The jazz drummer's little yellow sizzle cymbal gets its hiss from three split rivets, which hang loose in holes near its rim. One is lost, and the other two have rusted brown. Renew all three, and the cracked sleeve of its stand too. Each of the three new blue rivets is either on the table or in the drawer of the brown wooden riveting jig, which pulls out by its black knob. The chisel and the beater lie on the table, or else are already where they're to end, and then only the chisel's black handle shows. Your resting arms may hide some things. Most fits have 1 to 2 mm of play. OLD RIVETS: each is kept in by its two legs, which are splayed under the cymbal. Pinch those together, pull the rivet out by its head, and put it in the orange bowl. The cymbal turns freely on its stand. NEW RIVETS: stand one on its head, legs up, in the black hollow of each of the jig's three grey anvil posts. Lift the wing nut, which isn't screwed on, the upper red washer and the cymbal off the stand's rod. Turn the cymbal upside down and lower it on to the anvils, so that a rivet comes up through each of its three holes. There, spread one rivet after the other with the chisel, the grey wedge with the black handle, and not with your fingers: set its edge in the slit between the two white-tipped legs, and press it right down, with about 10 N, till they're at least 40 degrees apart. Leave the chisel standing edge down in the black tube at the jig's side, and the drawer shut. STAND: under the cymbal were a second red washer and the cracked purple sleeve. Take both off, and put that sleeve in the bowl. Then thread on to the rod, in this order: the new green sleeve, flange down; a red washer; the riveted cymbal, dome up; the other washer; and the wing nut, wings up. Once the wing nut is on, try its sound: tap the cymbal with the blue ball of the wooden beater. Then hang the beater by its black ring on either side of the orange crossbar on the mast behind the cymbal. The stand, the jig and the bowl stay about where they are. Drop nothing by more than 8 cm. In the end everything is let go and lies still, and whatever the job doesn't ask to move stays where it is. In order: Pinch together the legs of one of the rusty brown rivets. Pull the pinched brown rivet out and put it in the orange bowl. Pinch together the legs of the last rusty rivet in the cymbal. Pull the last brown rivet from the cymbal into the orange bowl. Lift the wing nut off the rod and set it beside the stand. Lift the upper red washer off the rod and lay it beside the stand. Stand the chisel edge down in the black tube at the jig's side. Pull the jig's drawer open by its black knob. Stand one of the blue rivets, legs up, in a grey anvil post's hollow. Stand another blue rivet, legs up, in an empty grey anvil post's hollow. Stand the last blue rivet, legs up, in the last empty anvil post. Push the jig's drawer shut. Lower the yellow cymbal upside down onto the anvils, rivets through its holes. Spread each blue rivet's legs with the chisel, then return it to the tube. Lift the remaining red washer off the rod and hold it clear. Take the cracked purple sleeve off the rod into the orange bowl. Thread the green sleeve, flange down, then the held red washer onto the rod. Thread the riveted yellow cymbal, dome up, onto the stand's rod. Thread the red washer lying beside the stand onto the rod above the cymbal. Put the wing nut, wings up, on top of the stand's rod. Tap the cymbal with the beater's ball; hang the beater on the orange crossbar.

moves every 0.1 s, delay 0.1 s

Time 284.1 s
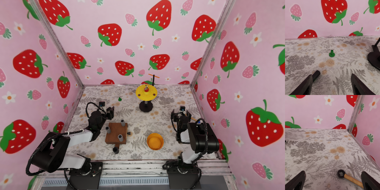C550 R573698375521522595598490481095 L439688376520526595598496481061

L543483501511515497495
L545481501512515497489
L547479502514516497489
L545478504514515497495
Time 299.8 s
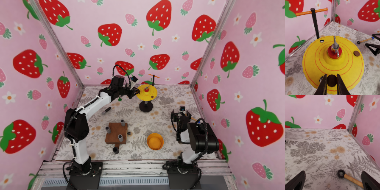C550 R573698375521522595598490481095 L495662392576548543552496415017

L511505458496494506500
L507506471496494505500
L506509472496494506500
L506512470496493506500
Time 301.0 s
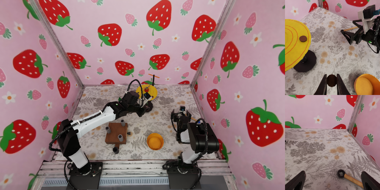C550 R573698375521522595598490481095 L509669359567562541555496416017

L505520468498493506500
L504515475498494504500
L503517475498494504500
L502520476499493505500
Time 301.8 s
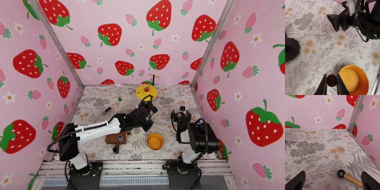C550 R573698375521522595598490481095 L516679340560569539557497418017

L506531475499492505500
L504530479499494505500
L506534480499494505500
L505535482499493505500
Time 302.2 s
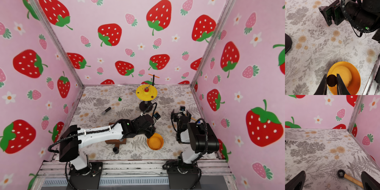C550 R573698375521522595598490481095 L519684331558572539558497419017

L506537482500493505500
L505535481500494505500
L503532487500494504500
L500528494501494503500
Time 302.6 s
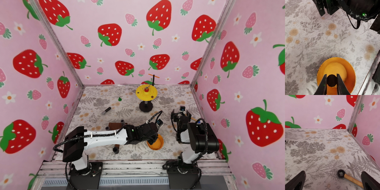C550 R573698375521522595598490481095 L522692323554575538559498420017

L499526498501494503500
L498524499501495503500
L498523499501495503500
L498521497502496503500
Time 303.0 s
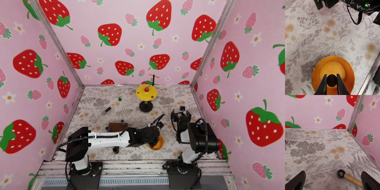C550 R573698375521522595598490481095 L523696323553576539562497421017

L498521497502496503500
L497522497502497503500
L497522498502496503500
L496520500502496503500
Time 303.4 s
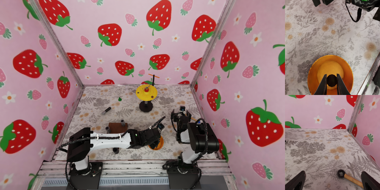C550 R573698375521522595598490481095 L523698321552576539562498421017

L496516501502497503500
L495514502502497503500
L495513502502497503500
L495514502502497503500
L494514502502497503500
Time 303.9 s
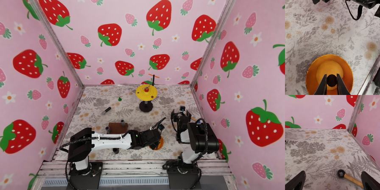C550 R573698375521522595598490481095 L524699321552576539562498422017

L495513501501497503500
L496508500
L499502500
hold
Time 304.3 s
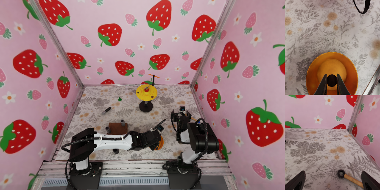C550 R573698375521522595598490481095 L522702321549577541564500423017

hold
hold
hold
L504509500501501497500
L508517501501501495500
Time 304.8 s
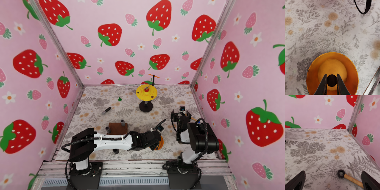C550 R573698375521522595598490481095 L522703321549576542565500424017

L508517501501501495500
L507517501500501497500
L505512500500501498500
L504510500
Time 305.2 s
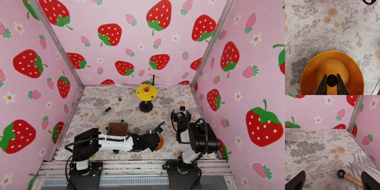C550 R573698375521522595598490481095 L523709322550575542565500424017

L501511499500501500500
L500512499
L500511499500501501500
L500510499
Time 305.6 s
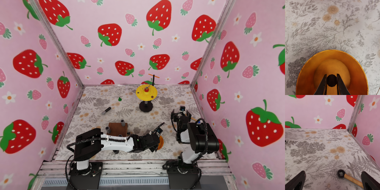C550 R573698375521522595598490481095 L522712321550575542565500424017

L500510499499501502500
L500509499
L500506499
L501503499
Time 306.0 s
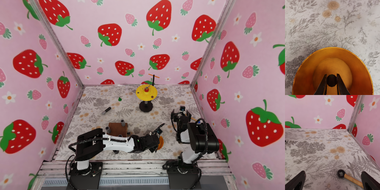C550 R573698375521522595598490481095 L522715321549576542565500424017

L501502499500501500514
L501502499500501500514
L501502499500501500509
L501502499
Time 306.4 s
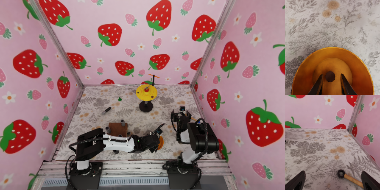C550 R573698375521522595598490481095 L522715321549576542565500424030

L500502499
L500502499
hold
hold
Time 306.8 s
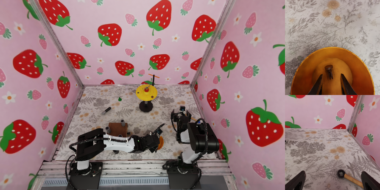C550 R573698375521522595598490481095 L522715321549576542565500424030

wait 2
R491498500501495501500 L500486499
R482496500502489502500 L500470500
R480495499503488502500 L500466500
R475491499504485502488 L491455504501498498500
R472486499506483503488 L481449509501496496500
R470483500507482503493 L473451511502494497500
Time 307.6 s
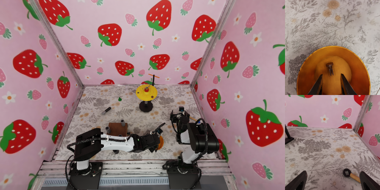C550 R569699374511523597599492490087 L521711321548578541564501423030

R468482499507481503488 L462463514502492498500
R467483499507481503488 L453478516501490500500
R466483498507480503494 L447486517501489502500
R474486498506485503500 L462488514501491501500
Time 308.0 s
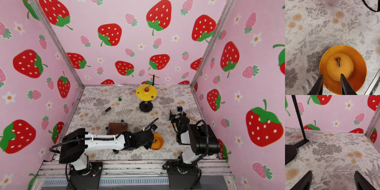C550 R560696374493519598600495508073 L509701324547576545568501427030

R474485498506484503488 L465483514502490499500
R472485497506483503488 L463482514502490498500
R468484497507481503493 L453482516502488498500
R475485498506486503500 L463482515502490498500
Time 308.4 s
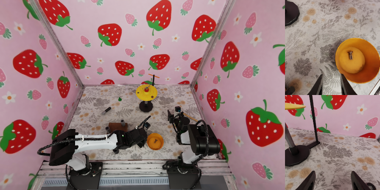C550 R555694374481516597598497520061 L501699326544576548572501431030

R474485498506485503488 L464482514503490498500
R472486498505484504488 L462485514502490499500
R469485499506482504494 L452486515502489499500
R475487500505485504500 L463486513502491499500
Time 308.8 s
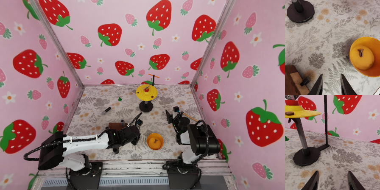C550 R548692373468512594595498532050 L490696329542575552577501436030

R475486501505485504493 L463485512503491499500
R473485500506484504493 L461486512502491500500
R469484500506482504500 L451487514502490501500
R475487499505485503500 L462488511502492501500
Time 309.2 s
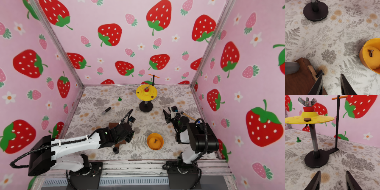C550 R541689373454507588589500546043 L477693334538573557583500445030

R477487499505486503500 L463489509502493501500
R478487499505486503500 L461491508501493501500
R475488499505485504500 L452490511501492501500
R480489499504488503500 L464490507501494501500
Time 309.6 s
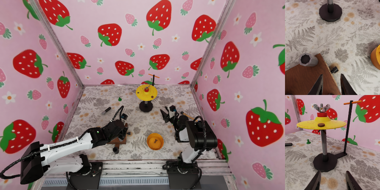C550 R536687372445504583583500555043 L468690337534572561587501451030

R486491499503492502500 L466490505501495501500
R492492499502495502500 L463493505500495501500
R494493500502497501500 L453492508501493501500
R495493501502497501500 L465492504501495501500
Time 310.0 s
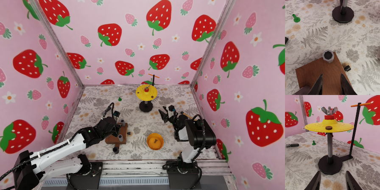C550 R533687372439502580580501561043 L457688341529571565591501458030

R495493501502498501500 L468492503501497501500
R496494501 L466493504500497501500
R497496501 L456492507500494501500
R499498501 L468493502500497500500
